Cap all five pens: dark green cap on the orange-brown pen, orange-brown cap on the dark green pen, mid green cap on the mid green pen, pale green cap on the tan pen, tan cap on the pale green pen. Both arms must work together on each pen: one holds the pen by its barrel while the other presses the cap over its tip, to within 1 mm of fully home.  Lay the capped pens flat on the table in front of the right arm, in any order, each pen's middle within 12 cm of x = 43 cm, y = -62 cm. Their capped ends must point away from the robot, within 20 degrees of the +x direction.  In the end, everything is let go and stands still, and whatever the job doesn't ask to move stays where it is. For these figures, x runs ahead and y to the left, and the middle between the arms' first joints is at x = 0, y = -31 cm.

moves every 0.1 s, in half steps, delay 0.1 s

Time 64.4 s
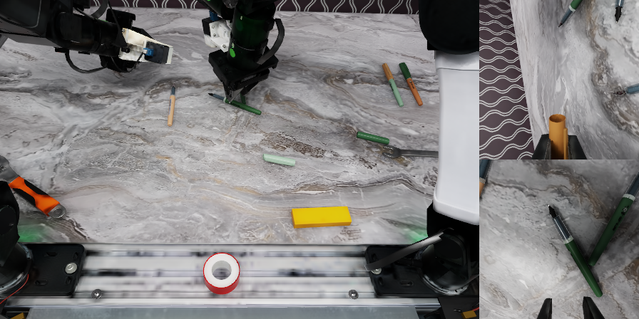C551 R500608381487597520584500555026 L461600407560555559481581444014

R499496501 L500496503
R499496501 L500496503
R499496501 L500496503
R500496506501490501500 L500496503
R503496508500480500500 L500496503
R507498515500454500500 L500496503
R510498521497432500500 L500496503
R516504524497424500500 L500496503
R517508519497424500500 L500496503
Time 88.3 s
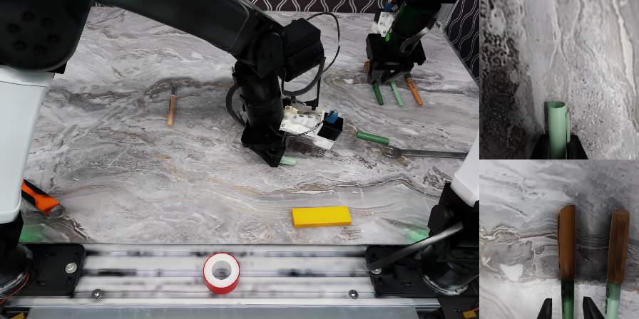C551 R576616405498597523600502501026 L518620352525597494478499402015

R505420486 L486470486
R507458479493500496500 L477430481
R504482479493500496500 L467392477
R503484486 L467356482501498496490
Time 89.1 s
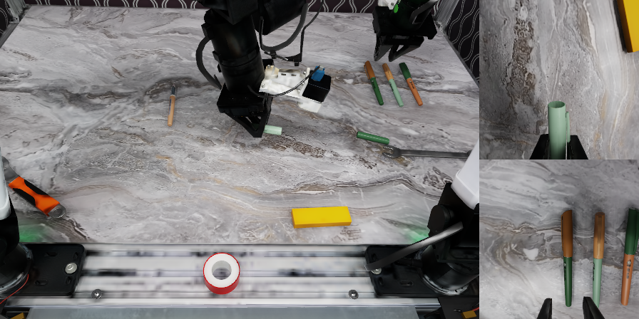C551 R573602405499597524600501500030 L507600353527596497482502402015

R345482454497500497510 L376490577523494467490
R342486451497504497500 L389484590535498461490
R350486451499508496500 L400474598544500459490
R355484455500512494500 L404472602552502461490
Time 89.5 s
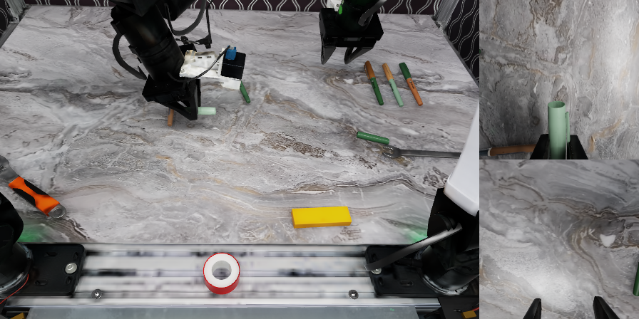C551 R546601399497598522600502507043 L480602365535594507494509401015

R354484462501512496500 L403472604556504468490
R351490468501512493500 L400472607559506473490
R354504465498512493500 L399470608562506479490
R356510462498512490500 L396470611566506483490
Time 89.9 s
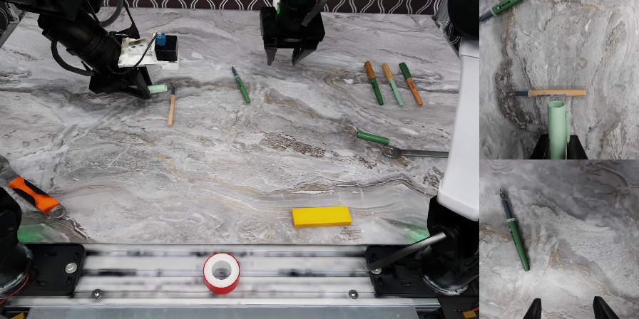C551 R522598393495597523600503508043 L460603377542587525502526404015

R358508460500512492500 L395468610569504492490
R356504462501510490500 L393468614571504499490
R368506464503510491500 L392472615569502506490
R383512466503510489500 L388478614568502510490
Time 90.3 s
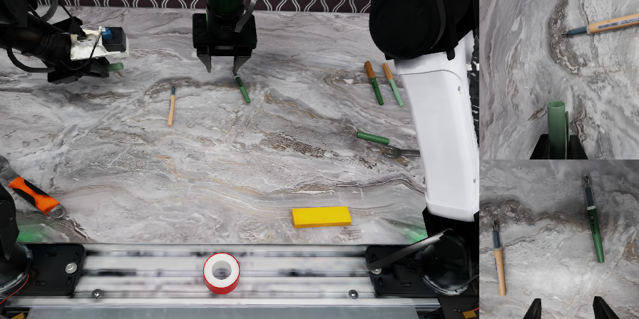C551 R494598388495597523600504508043 L438602392542576549510550414015

R417530473501510487500 L399476605562500513490
R442544483501508487500 L410472597558502517490
R479552491501508484500 L444466576548504513490
R496552499501506484500 L464460563541506512490
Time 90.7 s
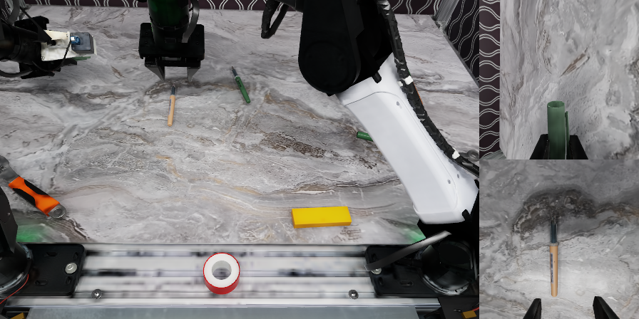C551 R472602384494597524600504506043 L417605407532565569509570429015

R506536503503506489500 L487454548533508506490
R503522503504502490500 L497454538527508504490
R503512503506502494500 L503458531521508501490
R503510503506502494500 L506462528520506500490
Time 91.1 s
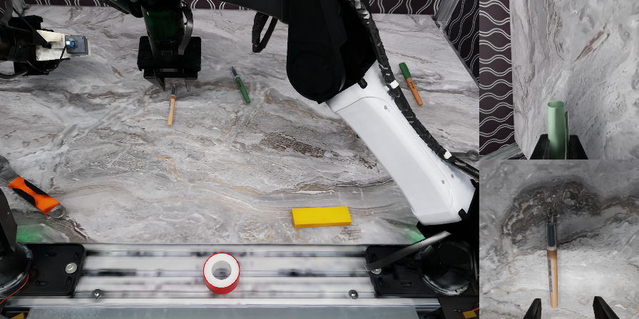C551 R472607384498597523600501504043 L413604410530561574506576435015

R501510501504500493500 L505464527518506498490
R504510501504500493500 L506466525517506497490
R504510501504500493500 L506468523516506498490
R504510501504500493500 L506468523514506497490
